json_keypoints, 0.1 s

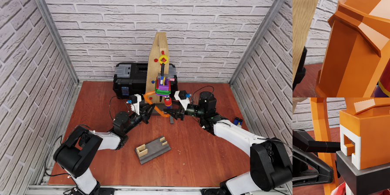R 359 -47 241, 36 92 -17, 93 -35 5, 59. L 370 31 225, 67 -73 12, -71 -58 39, 16. Camera -116 65 887, 63 -1 -78, 1 -100 1
{"right": {"points": [316.0, -157.3, 261.4, 321.7, -33.0, 239.3, 395.9, -61.1, 243.2]}, "left": {"points": [289.8, 119.5, 210.7, 357.2, 20.8, 231.9, 382.8, 41.8, 217.9]}}

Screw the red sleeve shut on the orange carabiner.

{"right": {"points": [297.4, -146.6, 267.8, 338.0, -27.9, 252.6, 401.5, -75.1, 262.4]}, "left": {"points": [290.1, 120.0, 211.7, 364.5, 27.0, 230.0, 379.4, 39.7, 221.7]}}
